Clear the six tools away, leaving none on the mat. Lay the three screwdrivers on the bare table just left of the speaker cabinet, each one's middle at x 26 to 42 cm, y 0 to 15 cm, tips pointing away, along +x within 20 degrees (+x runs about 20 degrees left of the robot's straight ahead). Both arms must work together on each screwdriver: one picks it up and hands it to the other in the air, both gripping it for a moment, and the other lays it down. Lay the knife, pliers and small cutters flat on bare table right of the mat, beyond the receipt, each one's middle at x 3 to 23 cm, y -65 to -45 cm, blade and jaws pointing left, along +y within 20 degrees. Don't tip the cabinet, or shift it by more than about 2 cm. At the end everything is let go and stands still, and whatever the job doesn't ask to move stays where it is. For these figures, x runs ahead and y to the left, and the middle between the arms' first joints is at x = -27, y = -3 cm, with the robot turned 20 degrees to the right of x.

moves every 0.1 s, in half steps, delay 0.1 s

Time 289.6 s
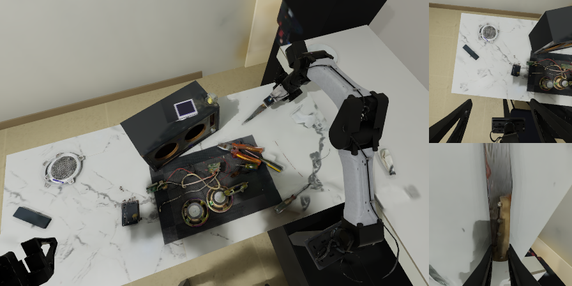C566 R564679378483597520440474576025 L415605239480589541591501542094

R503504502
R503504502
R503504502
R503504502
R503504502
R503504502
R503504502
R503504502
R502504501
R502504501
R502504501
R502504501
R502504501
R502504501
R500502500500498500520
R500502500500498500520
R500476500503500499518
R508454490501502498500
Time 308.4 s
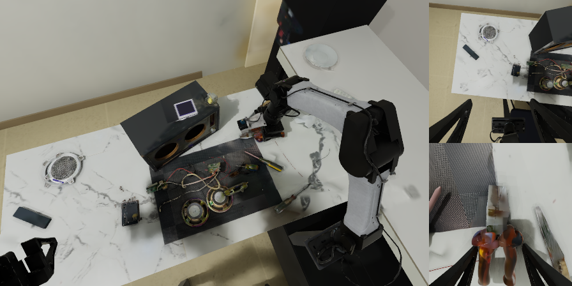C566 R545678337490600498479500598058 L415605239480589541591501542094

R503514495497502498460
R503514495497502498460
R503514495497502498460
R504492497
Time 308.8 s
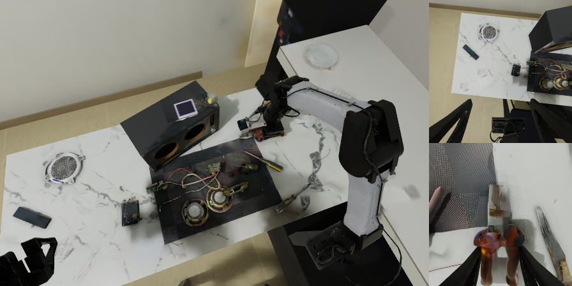C566 R545678337490600498479500598059 L415605239480589541591501542094

R505470498498498499490
R513450510498488499490
R521432521498476499490
R524436534500466500490
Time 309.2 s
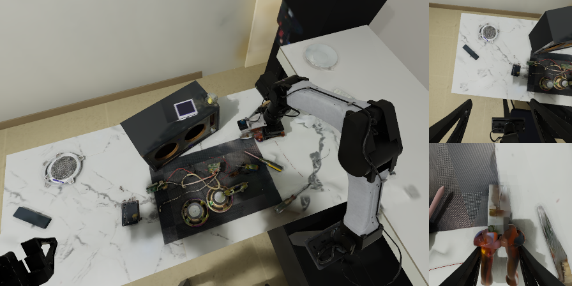C566 R545677337492600495476503597059 L415605239480589541591501542094

R530444542503460502490
R533458539503456502490
R533468532500452500490
R530468533502452501490
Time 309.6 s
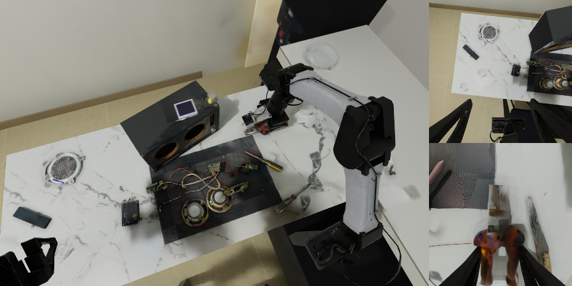C566 R549675344492600494460503592059 L415605239480589541591501542094

R529464534503450502490
R529464534503452502490
R532466534503452502490
R526480524502462501490
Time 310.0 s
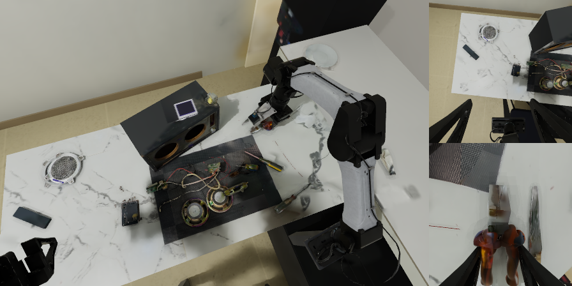C566 R552676350493599493442502581059 L415605239480589541591501542094

R520490509502472501490
R515492502500482500490
R511490501502486501490
R510492503503490499490
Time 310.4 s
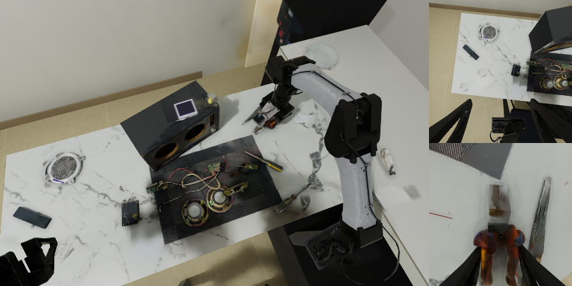C566 R554678351493599491434502575059 L415605239480589541591501542094

R508498502503492499490
R508504502
R508510502
R512514502
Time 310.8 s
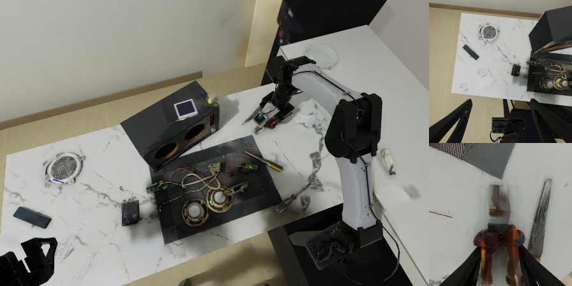C566 R554678351492599491434501575059 L415605239480589541591501542094

R512514502
R512514502
R512514502
R512514502
